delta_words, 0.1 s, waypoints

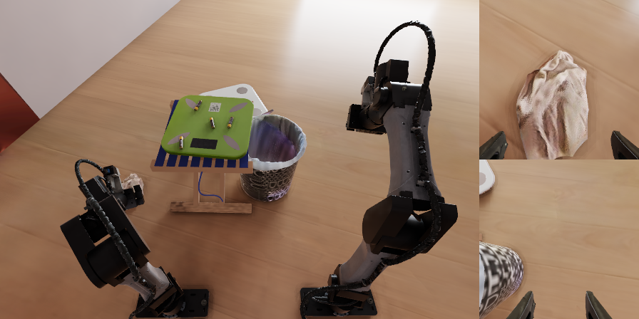R 328 521 533, 6 83 55, 98 5 -17, 47. L -411 757 453, -17 69 71, 96 -4 27, 93. Camera 830, -2 78 62, 100 2 0

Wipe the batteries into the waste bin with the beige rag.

R right 0 tipaway 0 close 1 L left 17 down 22 away 37 tipaway 3 tipleft 3
